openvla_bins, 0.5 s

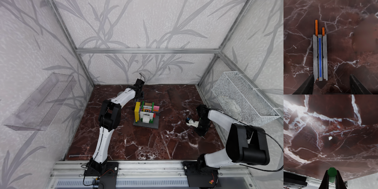R 423 288 741, 17 77 62, 73 -52 44, 12. L -25 19 921, 10 18 98, 99 2 -10, 60. Camera 800, 0 -64 -77

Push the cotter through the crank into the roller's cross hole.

128 128 128 128 128 128 4 128 128 128 128 128 128 164
